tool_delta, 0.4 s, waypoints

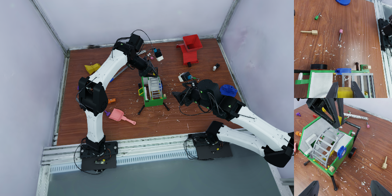R 143 704 411, -57 50 65, 75 0 66, 67. L 27 724 516, 73 68 -10, 13 -28 -95, 15. Camera 936, -2 89 46, 100 2 0

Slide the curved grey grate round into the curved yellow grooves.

R500500500500499499501 L500510501509500508485
